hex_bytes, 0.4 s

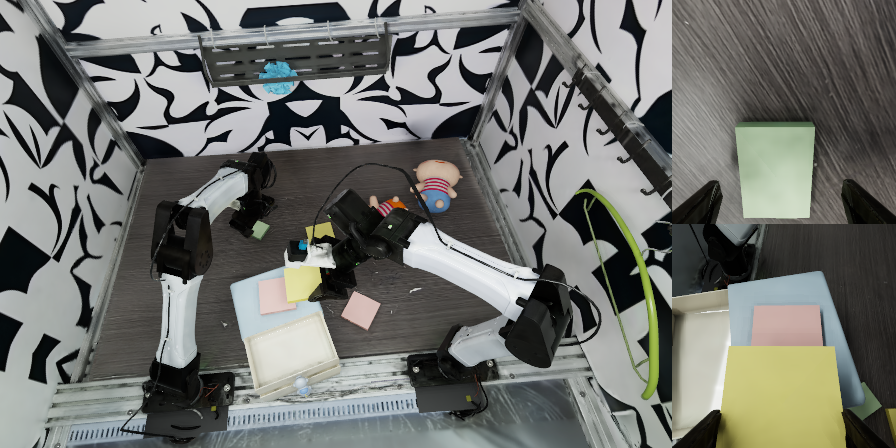R -66 688 318, -69 71 -14, -18 2 98, 74. L -259 879 589, -15 99 9, 45 -1 89, 78. Camera 909, -2 83 55, 100 2 0

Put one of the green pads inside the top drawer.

8857CE8758077FA7D853A7F77FD82F8008008001F6
